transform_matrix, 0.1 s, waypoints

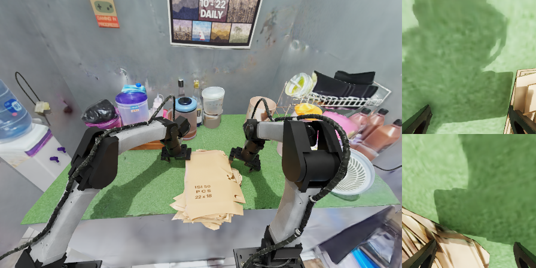R 344 -301 33, 7 13 -99, -39 -91 -15, 92. L 405 -21 20, 13 -15 -98, -13 -98 13, 92. Camera -83 -65 637, 73 -8 -67, -8 -100 4
right matrix: 0.918 -0.390 0.071 0.344 -0.396 -0.909 0.132 -0.301 0.013 -0.150 -0.989 0.033; gripper: 0.092
left matrix: 0.982 -0.135 0.131 0.405 -0.115 -0.983 -0.145 -0.021 0.148 0.128 -0.981 0.020; gripper: 0.092

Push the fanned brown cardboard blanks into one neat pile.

right matrix: 0.921 -0.381 0.078 0.346 -0.389 -0.911 0.139 -0.297 0.018 -0.159 -0.987 0.031; gripper: 0.093
left matrix: 0.974 -0.193 0.119 0.399 -0.158 -0.954 -0.254 -0.056 0.162 0.229 -0.960 0.029; gripper: 0.093
